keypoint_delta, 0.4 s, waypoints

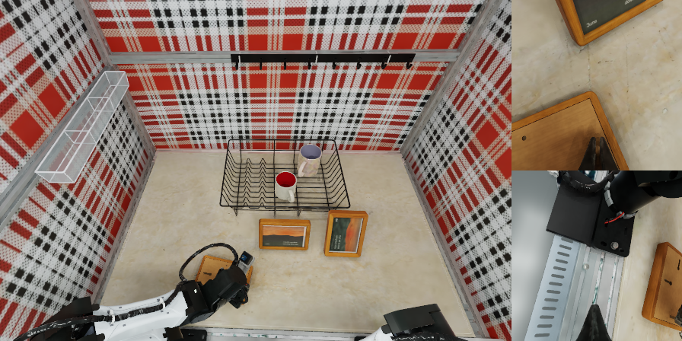R -85 806 52, -59 76 28, -16 -45 88, 0. L -62 845 265, 38 77 52, 80 0 -60, 5. Camera 887, -2 77 64, 100 2 0

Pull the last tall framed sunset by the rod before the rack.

R500500500 L510498493493500505502500498
